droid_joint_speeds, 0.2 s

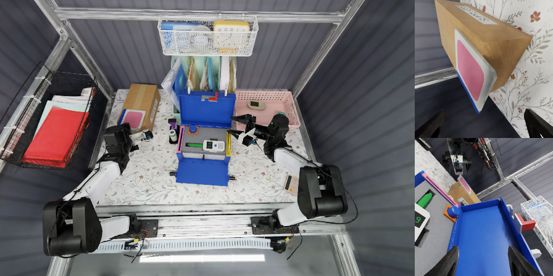R joints 4 96 48 42 -68 -65, 383 -121 228, 32 95 -1, 50 -16 85, 57. L joints 3 82 43 5 -9 86, 407 353 131, 81 20 -56, -54 -13 -83, 92. Camera 1 1 850, 46 -2 -89, -3 -100 1

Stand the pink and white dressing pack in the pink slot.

[0.00, 0.00, 0.00, 0.00, 0.00, 0.00, 0.38, 0.02, 0.29, -0.36, 1.09, 0.02, 0.03, 0.00]
